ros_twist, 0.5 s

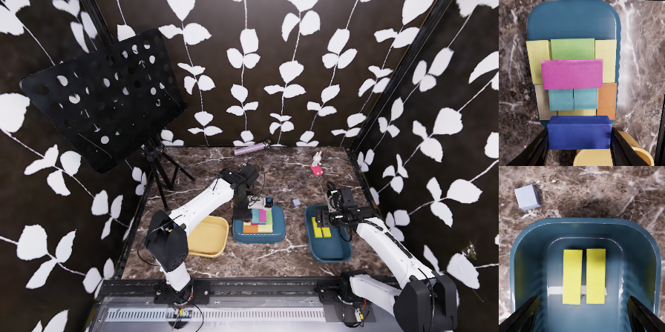R 248 -270 95, 36 3 -93, 0 -100 -3, 85. L 257 65 142, 0 -23 -97, -100 4 -1, 61. Camera -101 71 899, 62 -2 -78, -1 -100 2

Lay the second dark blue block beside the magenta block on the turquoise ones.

right_twist: {linear: {x: 0.000, y: 0.000, z: 0.000}, angular: {x: 0.00, y: 0.00, z: 0.00}}
right_gripper: {position: 0.085}
left_twist: {linear: {x: 0.006, y: -0.019, z: -0.007}, angular: {x: 0.02, y: 0.02, z: 0.00}}
left_gripper: {position: 0.051}
